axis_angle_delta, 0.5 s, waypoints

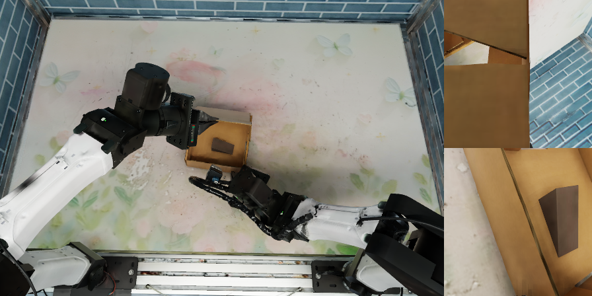R 239 -23 24, 62 38 -69, 77 -44 46, 0. L 304 32 210, 30 -75 -59, 83 -10 55, 2. Camera 0 9 839, 36 0 -93, 2 -100 0

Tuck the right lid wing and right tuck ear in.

right position: 0.0 -0.1 0.0; rotation: 0.40 -0.91 -0.11 0.4
left position: 0.5 0.0 0.6; rotation: -0.24 -0.87 0.43 1.6; gripper: 0.0
